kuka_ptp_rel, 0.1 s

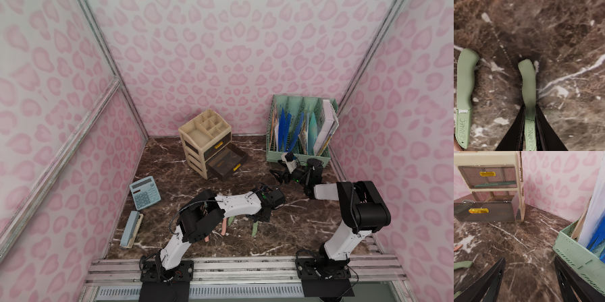R joints 2 101 39 40 -44 -15, 414 -179 118, 65 71 -27, 73 -68 -2, 75. L joints -64 122 87 -46 -10 -46, 216 -72 16, 22 -6 -97, -30 -95 -1, 17. Camera -119 63 884, 64 0 -77, -1 -100 -1

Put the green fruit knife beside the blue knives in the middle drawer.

R: GRIP(75.7)
L: PTP_REL {A1 -0.04, A2 -0.95, A3 0.92, A4 -1.80, A5 -0.01, A6 -0.05}
L: GRIP(0.0)
